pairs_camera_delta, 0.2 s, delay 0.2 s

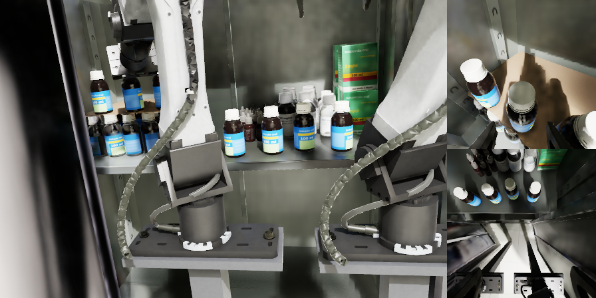R 169 -222 539, 17 71 69, 98 -5 -18, 93. L -217 -178 817, -31 16 94, 92 -19 34, 52. Camera 248, -10 -95 -29

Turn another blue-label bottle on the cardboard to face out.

R: position x=+0 y=+0 z=+0 | L: position x=-5 y=-10 z=+3 rotation rx=+1.4 ry=-1.6 rz=-0.6 grip=+1
